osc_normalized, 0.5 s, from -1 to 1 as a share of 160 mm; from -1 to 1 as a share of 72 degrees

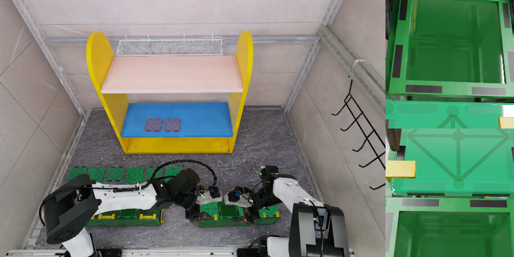R 157 -195 77, -4 74 -67, 100 5 0, 81. L 156 -106 92, -3 -71 -70, -99 -5 9, 70. Camera -123 -52 888, 64 0 -77, -1 -100 -1

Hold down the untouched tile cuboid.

[-0.101, -0.080, -0.132, -0.094, 0.045, 0.023, -0.45, 0.179, 0.005, 0.021, -0.003, -0.047, 0.043, -0.26]
